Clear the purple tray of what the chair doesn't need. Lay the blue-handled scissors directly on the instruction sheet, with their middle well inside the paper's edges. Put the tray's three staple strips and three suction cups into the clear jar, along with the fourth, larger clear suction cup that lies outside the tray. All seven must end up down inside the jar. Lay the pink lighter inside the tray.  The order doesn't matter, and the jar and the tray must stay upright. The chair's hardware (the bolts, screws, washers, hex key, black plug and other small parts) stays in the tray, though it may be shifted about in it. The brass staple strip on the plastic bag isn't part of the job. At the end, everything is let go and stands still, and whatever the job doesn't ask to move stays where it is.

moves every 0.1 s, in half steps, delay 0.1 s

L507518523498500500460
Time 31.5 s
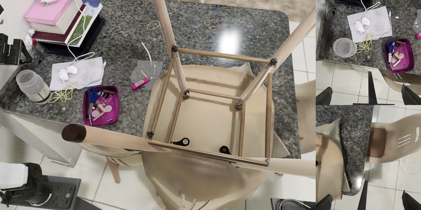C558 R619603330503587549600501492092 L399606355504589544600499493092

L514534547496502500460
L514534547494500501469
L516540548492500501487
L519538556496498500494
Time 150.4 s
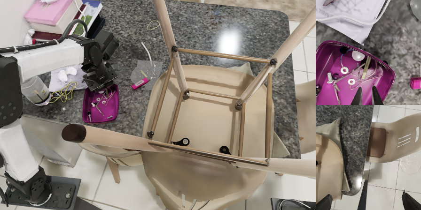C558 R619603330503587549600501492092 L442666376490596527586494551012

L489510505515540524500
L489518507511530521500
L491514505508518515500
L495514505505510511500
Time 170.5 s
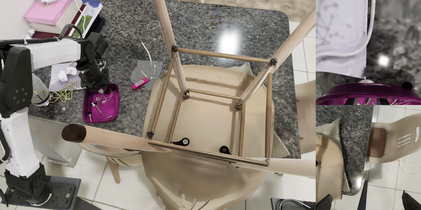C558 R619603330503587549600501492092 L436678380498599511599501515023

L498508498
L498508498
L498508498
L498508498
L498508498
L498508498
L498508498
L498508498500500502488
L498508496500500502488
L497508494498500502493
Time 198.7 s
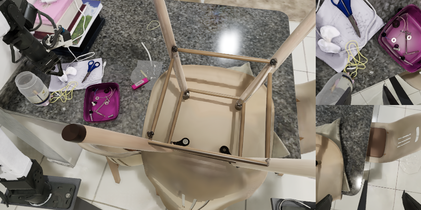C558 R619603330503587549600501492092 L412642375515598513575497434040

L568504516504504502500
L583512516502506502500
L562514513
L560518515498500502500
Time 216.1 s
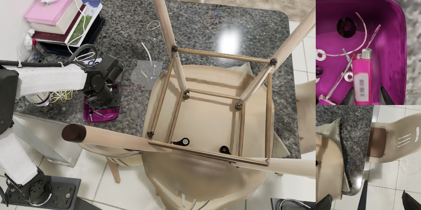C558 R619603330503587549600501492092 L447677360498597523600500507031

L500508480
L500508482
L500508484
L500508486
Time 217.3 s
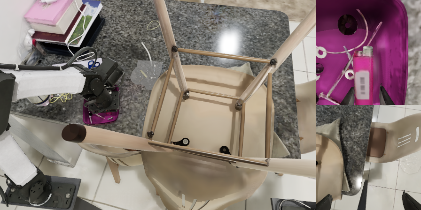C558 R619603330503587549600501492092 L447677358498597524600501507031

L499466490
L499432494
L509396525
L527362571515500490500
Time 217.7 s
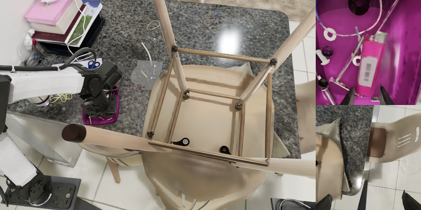C558 R619603330503587549600501492092 L444675352492599515600507506031

L531356611519500488500
L523370626517502488500
L513400623513502492500
L509426608507504495500
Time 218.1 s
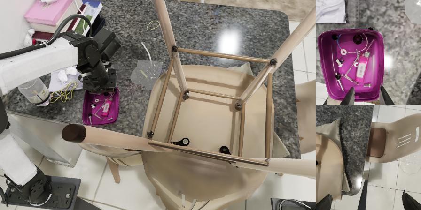C558 R619603330503587549600501492092 L448655365496598519600503508031

L507450572506506497500
L506466548507506495500
L501478528506504497500
L501480524506504497500
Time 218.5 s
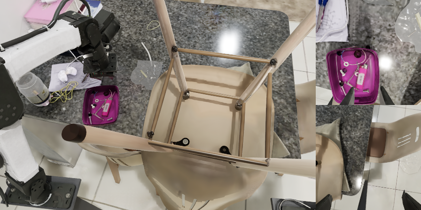C558 R619603330503587549600501492092 L449650374496598519600503507031

L501480524506502497500
L501482524506502497500
L500486520506500497500
L499492510
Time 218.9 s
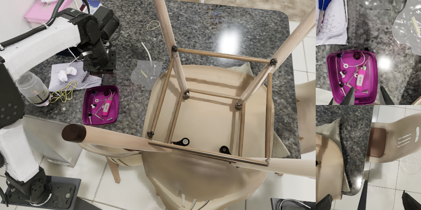C558 R619603330503587549600501492092 L449648376497598521600502506031

L501496506
L500498504
hold
hold
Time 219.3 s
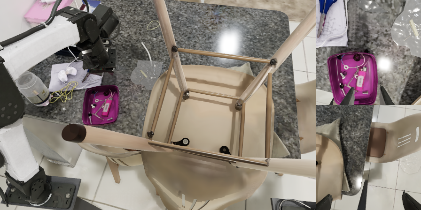C558 R619603330503587549600501492092 L449648376497598522600501506031

hold
hold
hold
hold
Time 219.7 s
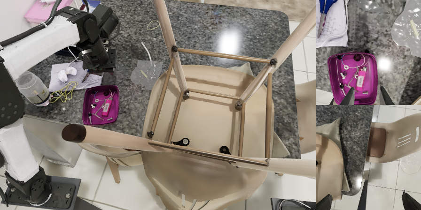C558 R619603330503587549600501492092 L449648376497598522600501506031

hold
hold
hold
hold
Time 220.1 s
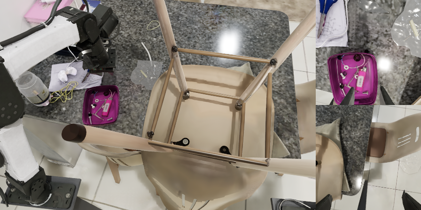C558 R619603330503587549600501492092 L449648376497598522600501506031

hold
hold
hold
hold
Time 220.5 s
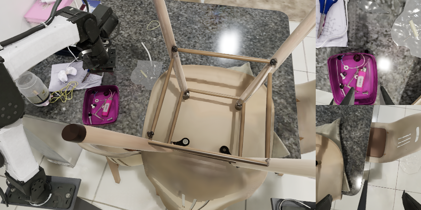C558 R619603330503587549600501492092 L449648377497598522600501506031

done
